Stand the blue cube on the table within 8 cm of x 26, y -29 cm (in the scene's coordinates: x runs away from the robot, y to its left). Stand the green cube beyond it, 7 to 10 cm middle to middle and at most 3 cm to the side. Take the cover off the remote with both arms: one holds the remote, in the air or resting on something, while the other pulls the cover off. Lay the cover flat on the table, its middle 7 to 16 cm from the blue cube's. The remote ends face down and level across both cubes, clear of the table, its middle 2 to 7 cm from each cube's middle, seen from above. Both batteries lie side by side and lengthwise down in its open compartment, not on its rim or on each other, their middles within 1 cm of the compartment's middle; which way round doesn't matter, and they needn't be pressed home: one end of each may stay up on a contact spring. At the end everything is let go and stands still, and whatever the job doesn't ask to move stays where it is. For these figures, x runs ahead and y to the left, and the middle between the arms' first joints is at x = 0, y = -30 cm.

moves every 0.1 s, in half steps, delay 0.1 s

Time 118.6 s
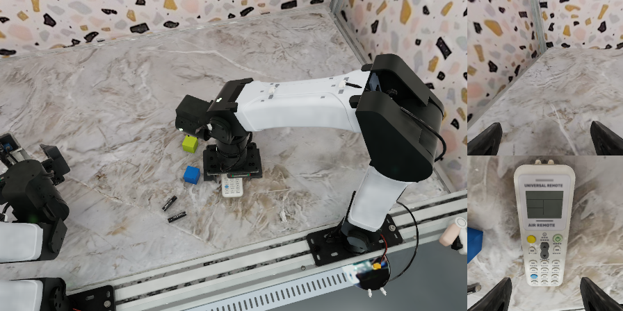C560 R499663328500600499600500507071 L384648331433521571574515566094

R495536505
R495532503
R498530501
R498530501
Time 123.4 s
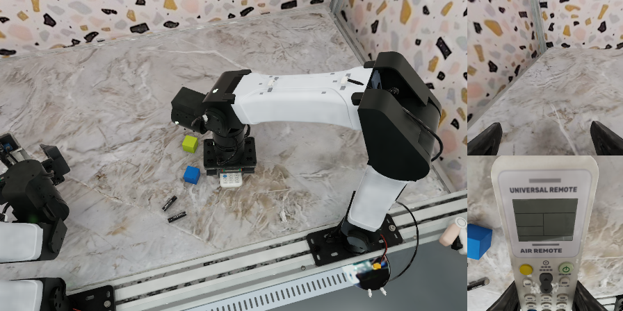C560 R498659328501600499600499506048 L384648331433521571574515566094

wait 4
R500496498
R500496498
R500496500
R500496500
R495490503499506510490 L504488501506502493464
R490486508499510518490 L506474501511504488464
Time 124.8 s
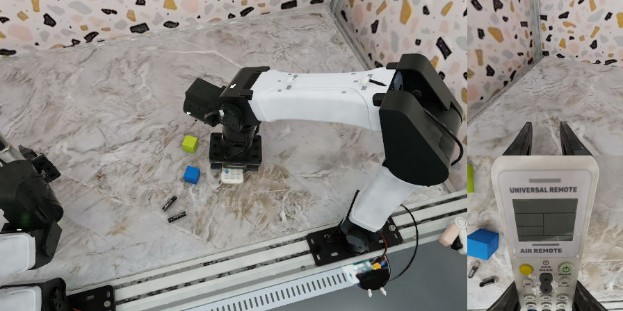C560 R499657331489599499599511498048 L386640331437516576577499564025

R456468520494524554490 L562494518521526458500
R449466522496522557490 L566496517522528456500
R447464524497520559490 L572492518522530456500
R444460525497518561490 L574490517522532456500
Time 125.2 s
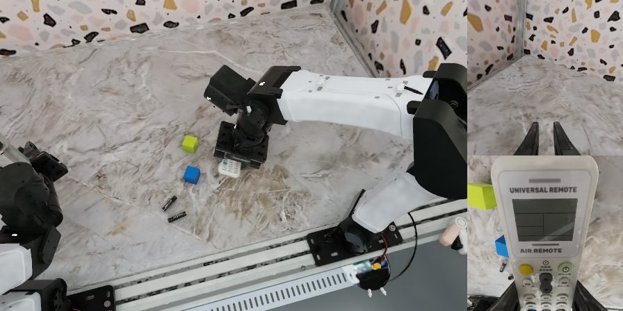C560 R497655333467595500593532485048 L394638333450516585582477553017

R443454529498514565490 L577490515520532455500
R441450530502512566490 L579492514518532455500
R438444532503508569490 L580490512516534454500
R434438533507504570490 L578490511514532454500
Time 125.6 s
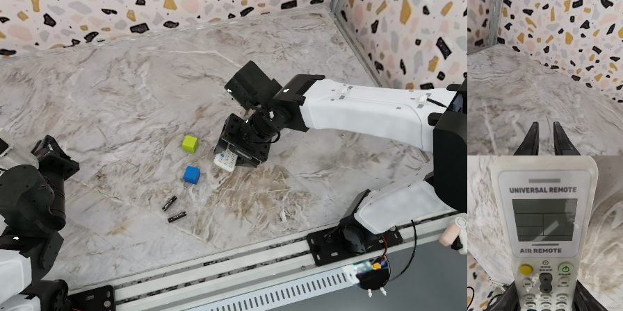C560 R494653336446584503581553475048 L405636335467515593581454536017

R433432535508502572490 L578488511512532452500
R435428535511498571490 L581486512512534452500
R437422536513494569490 L581482512512534452500
R440418534515492570490 L583476513512534452500
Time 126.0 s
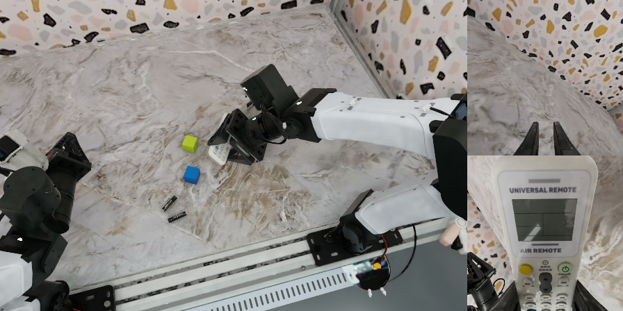C560 R490651340427568506564571471048 L417636337485515598574436521017

R442418533518490567490 L583468515513534450500
R445422529519486563490 L585460515513534448500
R448424528520484559490 L584452517513532448500
R452424527522482559490 L586446518513532448500
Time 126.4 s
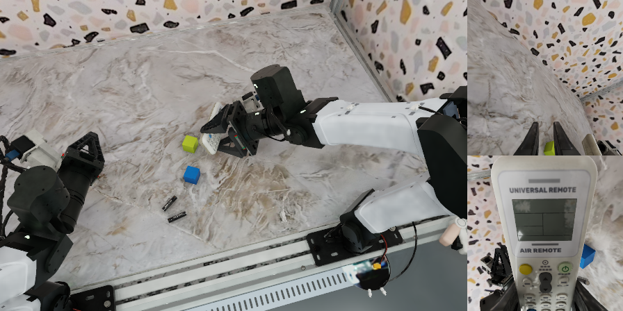C560 R485646345413548507545585474048 L428637338503516599560421511017

R454424526525480558490 L586446518511532447500
R459422523527478556490 L585446515509534447500
R460420521529476555490 L583448515507534446500
R465418518532474553490 L581448512506532446500
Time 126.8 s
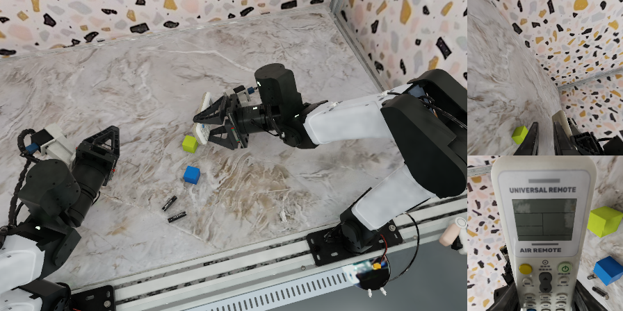C560 R480642349405530504528594479048 L440634340520514597541409504017

R465416518534472552490 L580452512504532445500
R466412520539470551490 L578454510502532445500
R471414515536474544490 L570462508502530451500
R480420507532482535490 L564464506504526460500
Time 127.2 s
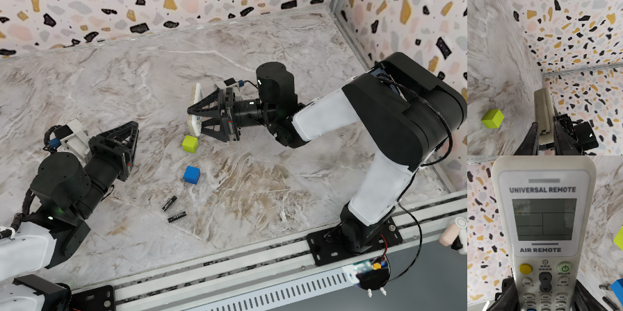C560 R476639353401514497514598486048 L451634342536511593519402504017

R488434497527486525490 L556466506508522469500
R491448496520490519490 L546462506509518473500
R492458498519492515490 L538462504510514478500
R491460502517494515490 L534460504511510482500
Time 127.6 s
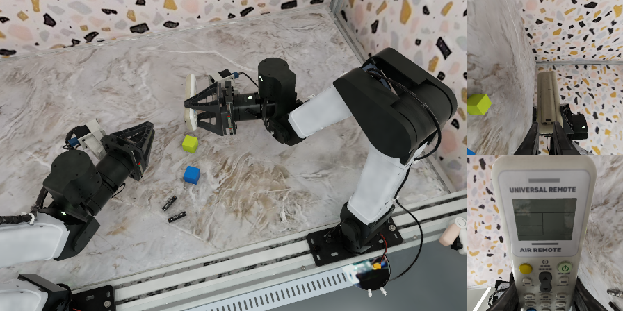C560 R475634353400507493507599492048 L458635343545509589507400507017

R491464502515494512490 L532464504511508488500
R491464502515496512490 L530466505511506490500
R491464502515496512490 L526468504510504492500
R491464504515496512490 L521470505510502494500
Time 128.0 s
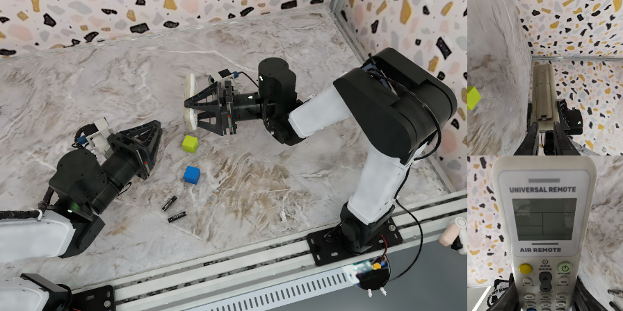C560 R475634353400506493507599493048 L462634343549507587503400506017

R491464504515496512490 L515472508510500494500
R491464504515496512490 L508474508510498494500
R491464504515496512490 L504474507510498494500
R491464504515496512490 L504474507510498494500
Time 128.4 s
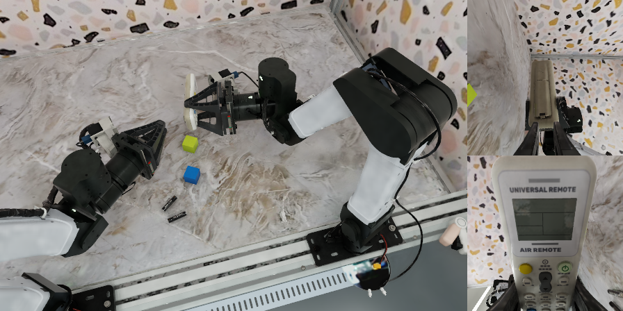C560 R475634353400506493507600493048 L464634343549506587503400505017

R493468502515496512490 L505472505508500494500
R496478499510496509490 L505474505507500496500
R499490498505498505490 L505476505507500496500
L505476505507500496500
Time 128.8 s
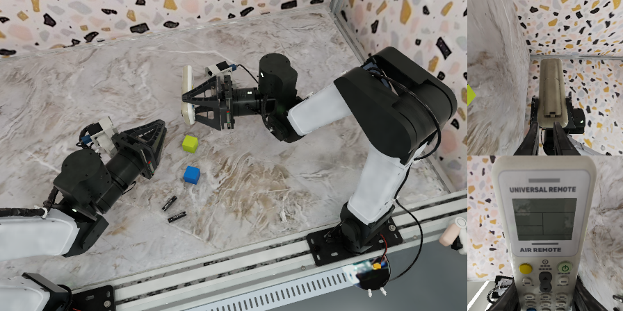C560 R474630353400502491502600499048 L464633343549506587503400505017

L505476505507500496500
L505476505507500496500
L505476505507500496500
L505476505507500496500
